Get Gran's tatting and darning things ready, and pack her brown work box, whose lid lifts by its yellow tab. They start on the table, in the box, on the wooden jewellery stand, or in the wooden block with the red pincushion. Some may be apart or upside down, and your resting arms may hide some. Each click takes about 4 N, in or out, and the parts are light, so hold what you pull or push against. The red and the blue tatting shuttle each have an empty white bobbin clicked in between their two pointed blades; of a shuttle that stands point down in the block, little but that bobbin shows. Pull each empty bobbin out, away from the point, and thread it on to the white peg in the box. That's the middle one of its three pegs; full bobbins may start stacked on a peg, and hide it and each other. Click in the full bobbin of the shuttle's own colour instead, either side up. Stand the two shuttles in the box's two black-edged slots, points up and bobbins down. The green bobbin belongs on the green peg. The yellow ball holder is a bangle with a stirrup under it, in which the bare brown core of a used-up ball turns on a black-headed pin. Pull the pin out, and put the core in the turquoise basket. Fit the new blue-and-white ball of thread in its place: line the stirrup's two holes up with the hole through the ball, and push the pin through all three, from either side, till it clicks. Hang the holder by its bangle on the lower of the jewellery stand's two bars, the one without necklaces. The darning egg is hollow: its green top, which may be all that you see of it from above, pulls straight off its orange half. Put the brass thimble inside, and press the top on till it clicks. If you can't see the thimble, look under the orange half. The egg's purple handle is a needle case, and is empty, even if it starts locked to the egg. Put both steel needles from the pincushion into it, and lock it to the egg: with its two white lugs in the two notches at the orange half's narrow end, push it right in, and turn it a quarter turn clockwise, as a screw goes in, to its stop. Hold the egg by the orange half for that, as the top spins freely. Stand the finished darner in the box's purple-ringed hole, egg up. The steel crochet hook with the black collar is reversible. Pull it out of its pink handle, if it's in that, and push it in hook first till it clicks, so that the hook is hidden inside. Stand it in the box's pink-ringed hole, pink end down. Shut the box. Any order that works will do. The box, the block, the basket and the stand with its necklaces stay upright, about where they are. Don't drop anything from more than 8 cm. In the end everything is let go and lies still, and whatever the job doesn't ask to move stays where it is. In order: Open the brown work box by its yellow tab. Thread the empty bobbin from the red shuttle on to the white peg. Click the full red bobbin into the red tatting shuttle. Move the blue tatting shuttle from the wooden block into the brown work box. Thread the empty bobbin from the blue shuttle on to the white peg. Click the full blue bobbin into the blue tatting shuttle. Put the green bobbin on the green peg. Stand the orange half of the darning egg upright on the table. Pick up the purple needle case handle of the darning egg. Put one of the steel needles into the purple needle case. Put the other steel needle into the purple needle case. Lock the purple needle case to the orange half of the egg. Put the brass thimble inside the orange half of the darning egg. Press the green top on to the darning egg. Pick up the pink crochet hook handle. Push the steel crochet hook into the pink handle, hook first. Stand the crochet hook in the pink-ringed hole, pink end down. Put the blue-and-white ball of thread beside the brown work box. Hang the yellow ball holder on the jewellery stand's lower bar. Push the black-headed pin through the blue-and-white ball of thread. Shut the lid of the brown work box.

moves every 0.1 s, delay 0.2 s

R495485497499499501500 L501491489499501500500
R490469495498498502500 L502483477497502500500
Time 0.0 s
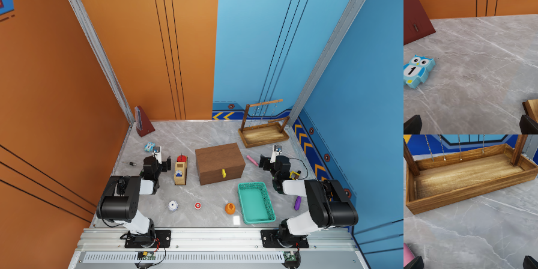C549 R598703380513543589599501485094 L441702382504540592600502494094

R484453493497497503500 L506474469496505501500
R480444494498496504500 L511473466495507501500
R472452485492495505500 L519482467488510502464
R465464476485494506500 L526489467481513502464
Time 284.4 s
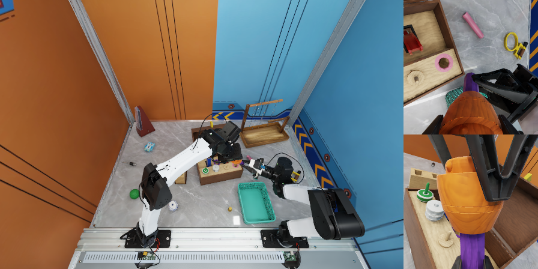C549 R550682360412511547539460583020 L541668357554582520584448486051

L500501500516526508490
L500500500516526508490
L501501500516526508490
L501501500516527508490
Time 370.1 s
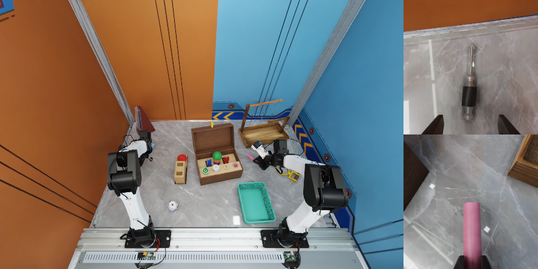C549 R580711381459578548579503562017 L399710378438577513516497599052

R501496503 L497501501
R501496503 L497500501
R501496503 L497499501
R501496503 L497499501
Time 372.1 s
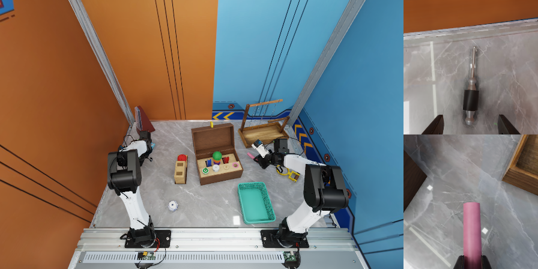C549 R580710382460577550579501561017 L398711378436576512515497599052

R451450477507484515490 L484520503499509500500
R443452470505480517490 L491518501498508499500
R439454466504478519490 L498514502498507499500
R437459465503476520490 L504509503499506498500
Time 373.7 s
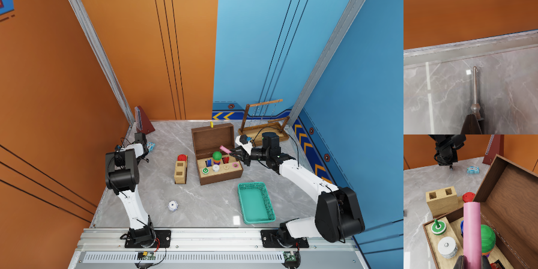C549 R536669366412535531534502594017 L391713381434573518520495598000

R498513496496497501490 L531472497490521495500
R498513496495497500490 L544467497487533496500
R498513496495498500490 L554466497484542496500
R498514496495498500490 L562469494480550497500
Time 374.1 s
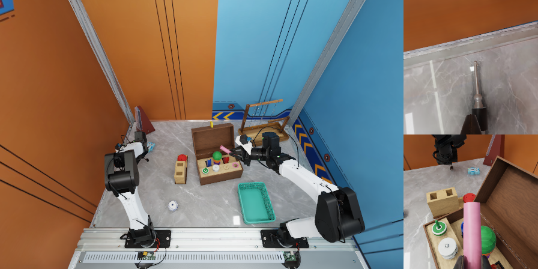C549 R535669366411534531534502594017 L395709380437575518529501596000

R498514496495498500490 L566472490477555498500
R498513496495498500490 L568474488476559500500
R498514496495498500490 L569475487477561502500
R498513496495498500490 L569474487479562504500
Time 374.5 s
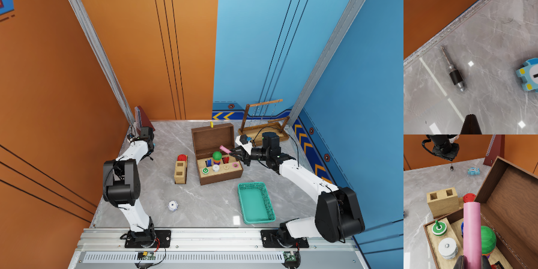C549 R535669366411534531534502594017 L412697382449579533568513572000

R498514496495498500490 L568472488481563505500
R498514496495498500490 L568468490484564505500
R498514496495498500490 L568464492487564506500
R498514496495498500490 L568462492490565506500
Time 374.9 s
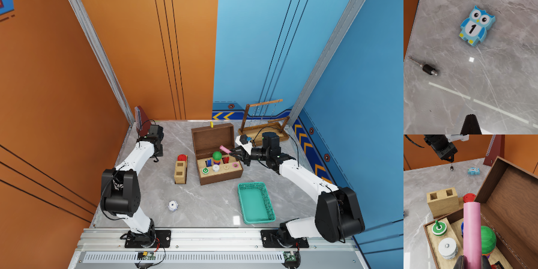C549 R535669366411534531534502594017 L429691380464584540593526527000

R498514496495498500490 L569463490492565507500
R498512496496498500490 L568464489494565508500
R499509497497498500490 L568464488496565508500
R499503498 L568463487498566508500
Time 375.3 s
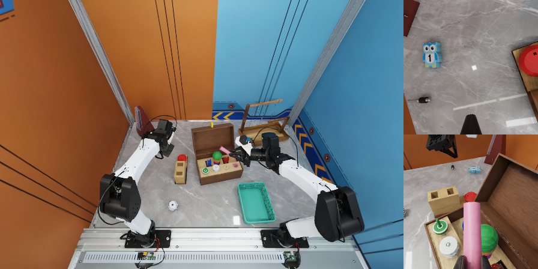C549 R535671366411535530533504594017 L451679380487588546585534460000

L568464487500566508500
L568467487501566509500
L569472486502566509500
L567476486503564509500
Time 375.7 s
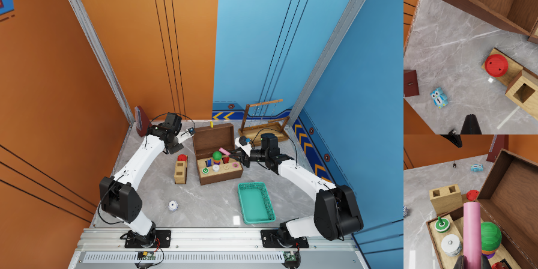C549 R535672365411535529532506594017 L470667379506587549543542420000

L564477485504563508500
L559477484506558506500
L555478484506554505500
L548485482505545503500
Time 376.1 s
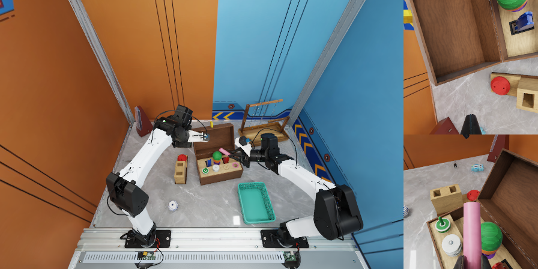C549 R535672365411535528532506595017 L488657378524586545487548413000

L543491483504537502500
L537502481501526500500
L534507481499518499500
L525506485498511497500
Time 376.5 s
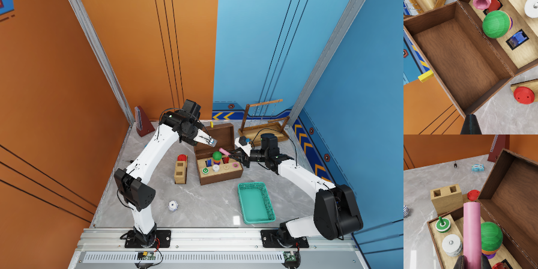C549 R535672365411535528532506595017 L500652376534585539453552429000

L518505489498508497500
L512504493498506496500
L511503494498505496500
L511503494498505496500
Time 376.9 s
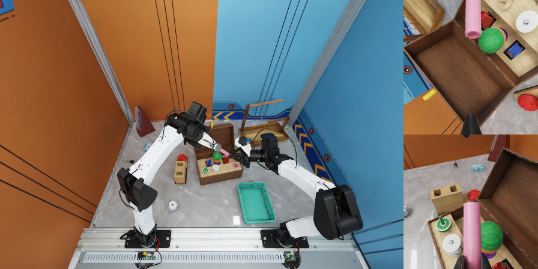C549 R535673365411535528532506595017 L506653373536586537446551433000

L511502494498505496500
L510502495498505496500
L510502495498505496500
L511502494498505496500
L511502494498505496500
L511502494498505496500
L510502495498505496500
L510502495498505496500
L509502495498504496500
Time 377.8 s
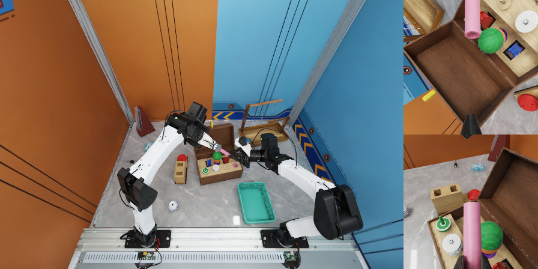C549 R535673365411535528532506595017 L506654373536586536446551434000

L509502495498504497500
L508502495498504497500
L508502495498504497500
L508502495498504497500
L508502495498504497500
L508502495498504497500
L508502495498504497500
L506502496498503498500
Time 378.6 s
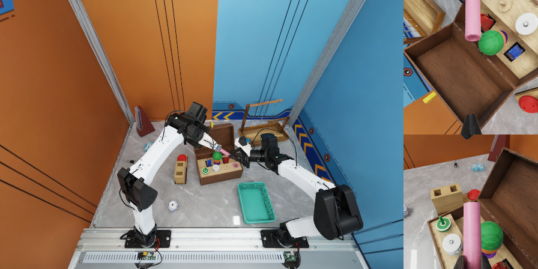C549 R535673365411535528532506595017 L506654373538586536445552434000

L504501498
L502500499
hold
hold
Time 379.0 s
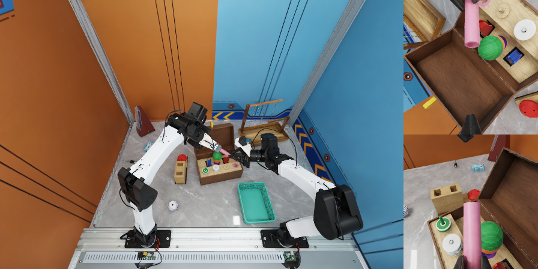C549 R535673365411535528532506595017 L508654372540585533445551434000

hold
L488493505500499499500
L475487509500497499500
L466492509497488499500
L462499507494479498500
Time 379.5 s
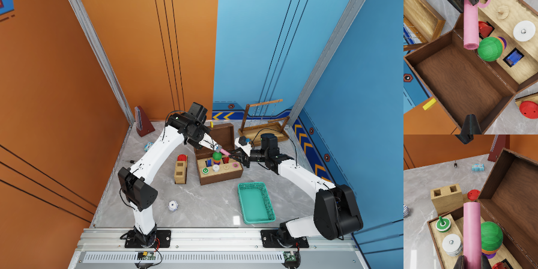C549 R535672365411535528532506595017 L507654372540585533445551434000

L460511501491468497500
L455518498489458496500
L447516500491448494500
L443511505494442492500
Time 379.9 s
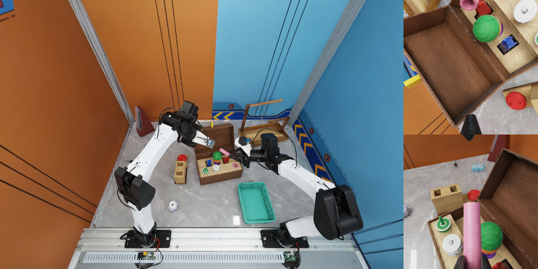C549 R535672365411535528532506595017 L497658375534588533459545421000

L441511507496438491500
L441513509498436491500
L441515509500435491540
L441516509502434491540
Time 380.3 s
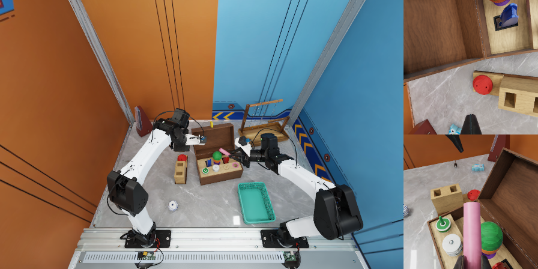C549 R535672365411535528532506595017 L481667375519591535507535406000

L440515508505433492532
L439514508507433492508
L439513508510434493500
L438513508512434494500
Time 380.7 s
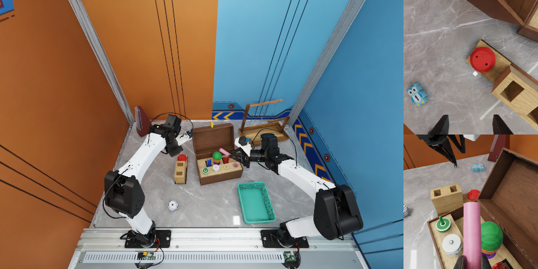C549 R535672365411535528532506595017 L464677377502593536562527427044

L438513508515434495500
L438515508516434496500
L437518508518434497500
L436521508518435498500
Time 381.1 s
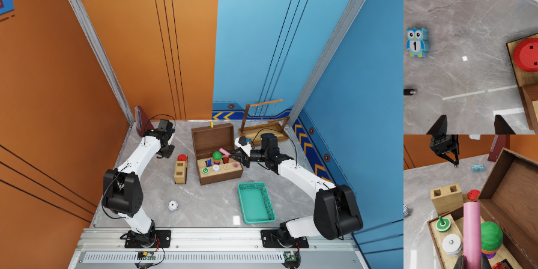C549 R535672365411535528532506595017 L447685378484592536594525479046

L436525506519435500500
L436525505520436502500
L437523504522438504500
L437522504523439505500
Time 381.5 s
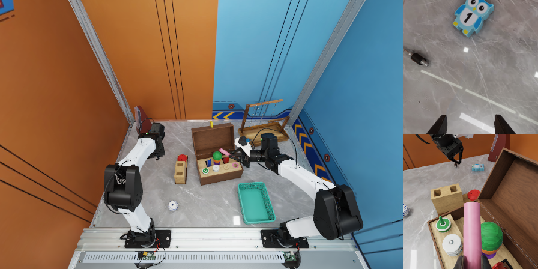C549 R535672365411535528532506595017 L431693379468589533592520533046

L441518503523445507500
L446515501522449508500
L454511501520459509500
L460507502517467509500
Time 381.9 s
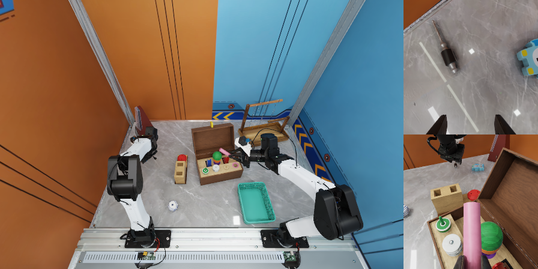C549 R535672365411535528532506595017 L413704381450584522553510584046

L465506503512478508500
L469508502508485507500
L477503501505491507500
L484499499502494507500
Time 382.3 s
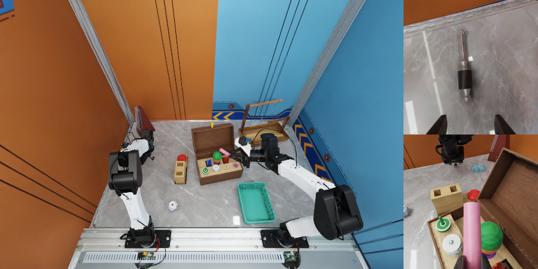C549 R535672365411535528532506595017 L403710381443580517526498596046

L489496497500496507500
L490497495499496506500
L491497494499497506500
L491497494499497506500
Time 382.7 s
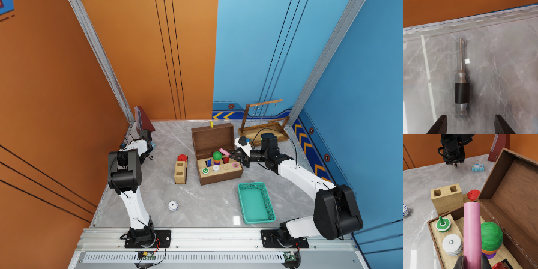C549 R535672365411535528532506595017 L401711383441579518523495597046

L491496494498497506500
L491497492498497506500
L491497492498497506500
L491497492498497506500
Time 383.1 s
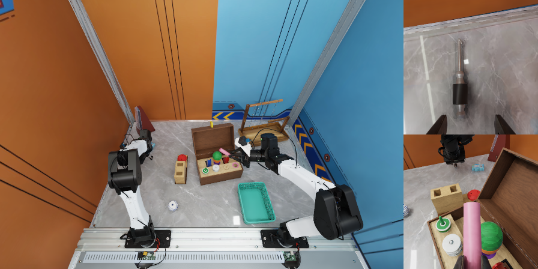C549 R535672365411535528532506595017 L401711383441579519523494597046

L491497492497497506500
L491497492497497506500
L491497492497497506500
L491497492497497506500
L491497492497497506500
L491497492497497506500
L492497492497497505500
L494498493498497504500
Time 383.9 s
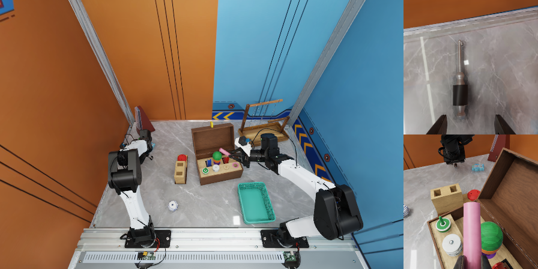C549 R535672365411535528532506595017 L400711383440578519523494597046

L496499495498498502500
L497500496
L498500497
L498499497
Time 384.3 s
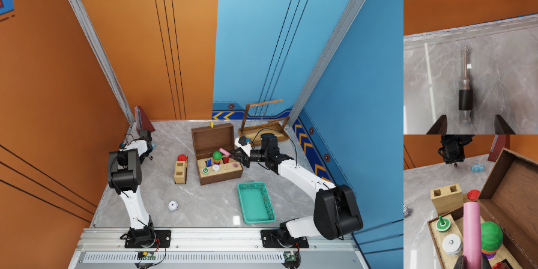C549 R535672365411535528532506595017 L399711382437576517521496598046

L498499498
L498499498
L498499498
L495503498
L491507499
L488510499
L487513500
L487513501500500501500
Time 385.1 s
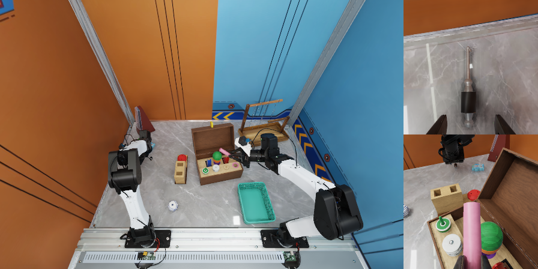C549 R535672365411535528532506595017 L398712382437576515520497598046

L488513502
L492508503
L496504503
L499501503
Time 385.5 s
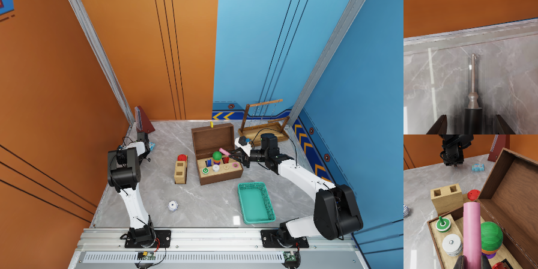C549 R535672365411535528532506595017 L394716381436576514518497598046

L499500502
hold
hold
hold
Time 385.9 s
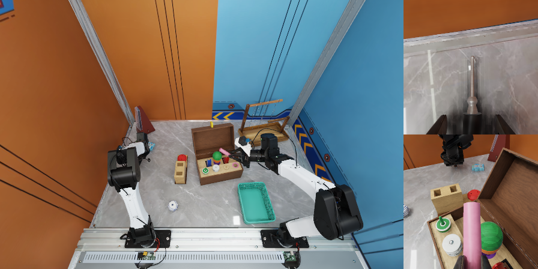C549 R535672365411535528532506595017 L393716382436576514519497598046

hold
hold
L500501499500500499460
L500501499500500499460
L501501500500500499474
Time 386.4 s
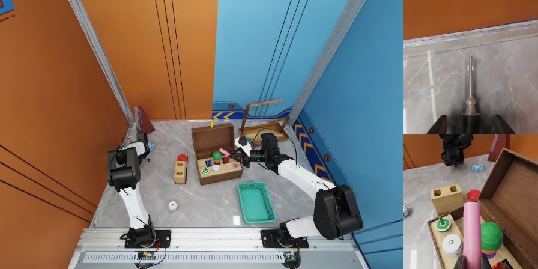C549 R535672365411535528532506595017 L393716382436575515519497598036

L501501500500500499485
L501501500500500499485
L501501500500500499485
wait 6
L501494500
L501488500
L501479500
L501471500
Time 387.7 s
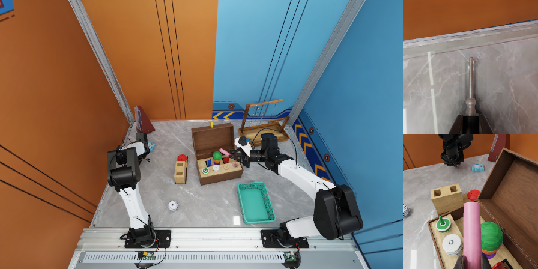C549 R535672365411535528532506595017 L393716382436576515519497598016

L500471502
L500473503504500501490
L499476504504500501490
L499479504505499501490
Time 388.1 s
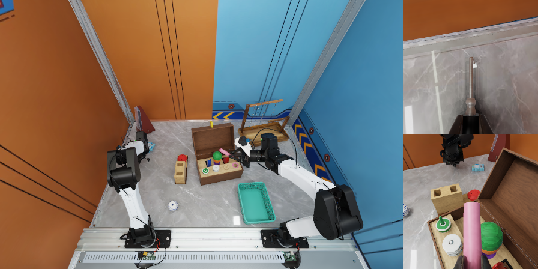C549 R535672365411535528532506595017 L393715381438577512519501598016

L499480505505499501490
L499479506505500502490
L499479506505500502490
L498479506505500502490
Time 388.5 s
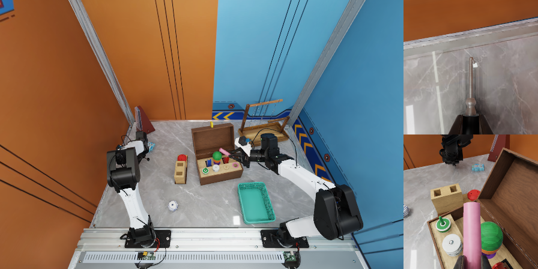C549 R535672365411535528532506595017 L393714380438577511519501598016

L499479506505500502490
L499479506505500502490
L498479506505499502490
L498479506505499502490
L498479506505500502490
L498479507505500502490
L498479507506500502490
L498479507506499502490
L498479506506499502490
L498479506506500502490
L498479507506500502490
L498479507505500502490
L498479506506499502490
L498479507506499502490
L498479506506500502490
L498479506505500502490
L498479506505500502490
L513473506501511501490
L528466506496522500490
L543458504491535499490
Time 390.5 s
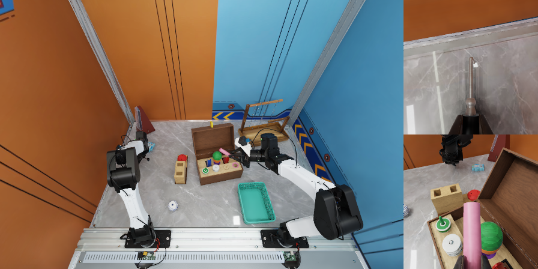C549 R535672365411535528532506595017 L393714380438577511519502598016

L554456502487544498490
L559458498484551499490
L561461495482555501490
L562463492481558503490
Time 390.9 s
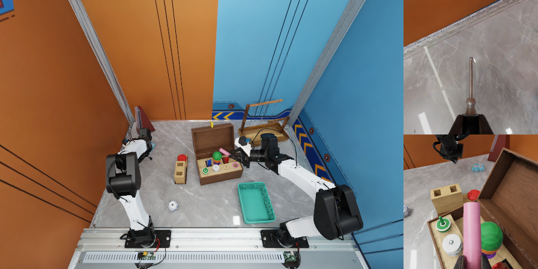C549 R535672365411535528532506595017 L405704382445580524549508586016

L564463492482559504490
L563462492484560505490
L563461492486561506490
L562457495489562507490
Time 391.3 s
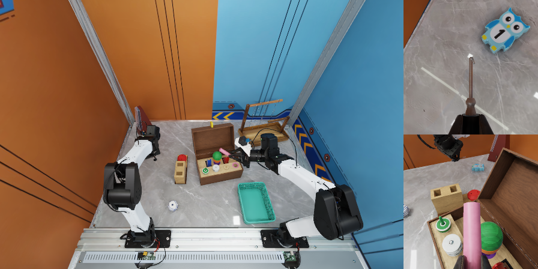C549 R535672365411535528532506595017 L424695381461585535587522544016

L563453497493562507490
L563452496495562507490
L563453495497562507490
L563453494499563508490
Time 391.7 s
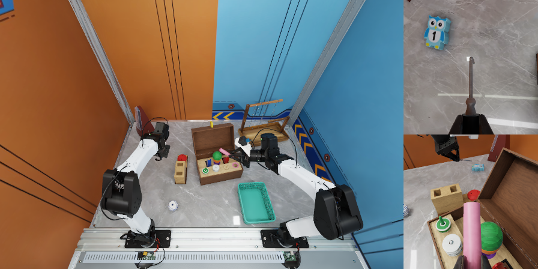C549 R535672365411535528532506595017 L443687379480589541594529484016

L563454493501563508490
L563453492504563508490
L563453491505563508490
L564455491507563508490
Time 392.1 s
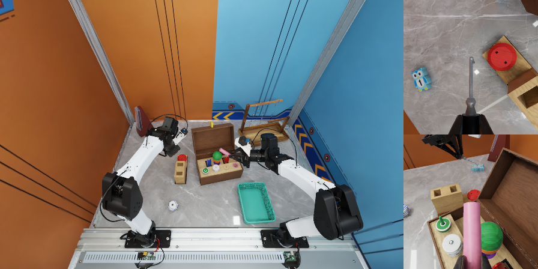C549 R535672365411535528532506595017 L462676379499590543565533432016

L564458491508563508490
L563464490509561508490
L560468489509560508490
L555469489510555506490
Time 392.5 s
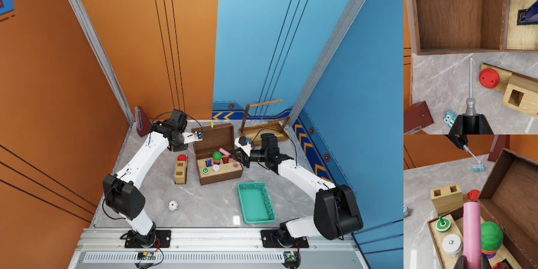C549 R535672365411535528532506595017 L481663377518588544513542410016

L551470489511551505490
L544476488509541503490
L539482487508534502490
L534491486505523500490
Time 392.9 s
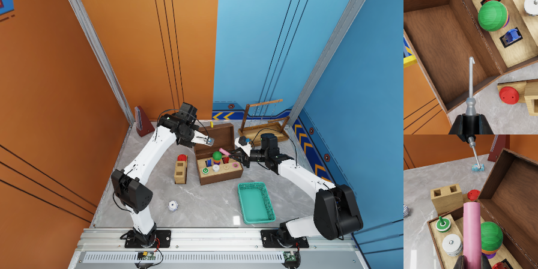C549 R535672365411535528532506595017 L496656376532587538464548420016

L530498487503515499490
L522497490502508497490
L515496494501505497490
L510495498501503496490
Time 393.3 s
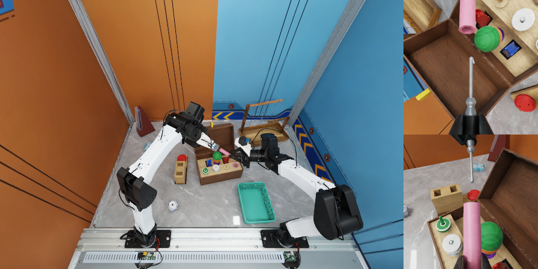C549 R535672365411535528532506595017 L505655373537587534446550432016

L509494499502503496490
L509494499502502496490
L509494499502502496490
L509494498502502496490
L508493499502502496490
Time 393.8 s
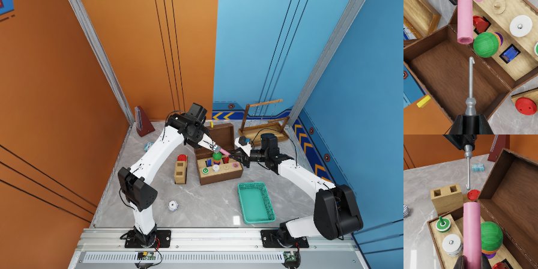C549 R535672365411535528532506595017 L506656372537587533445549433016

L508493499502502496490
L508492499502502496490
L508492499502502496490
L508492499502502496490
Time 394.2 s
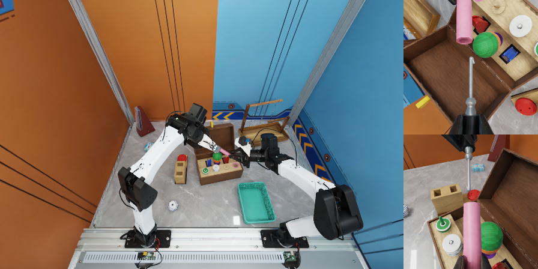C549 R535672365411535528532506595017 L506656372537587533445549433016

L508492499502502496490
L508492499502502496490
L507492499502502496490
L505493499501501497490
L504494498
L502494498
L502495498
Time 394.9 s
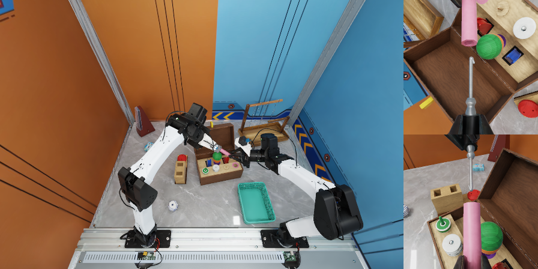C549 R535672365411535528532506595017 L507655372539586533445551434016

L502495498
L502495498
L502495498
L502495498
L502495499
L501495499
L501495500
L500495500
L505499498
L510503497
L509503497
L504504499
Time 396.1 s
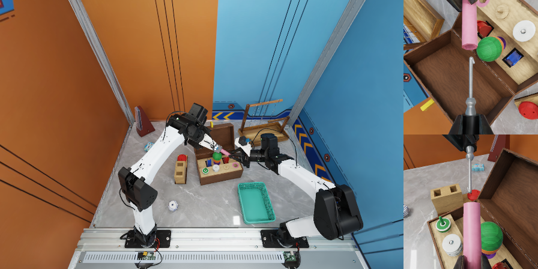C549 R535672365411535528532506595017 L508655372540585533445551434016

L498501501
L497500501
L497500501
L497500501
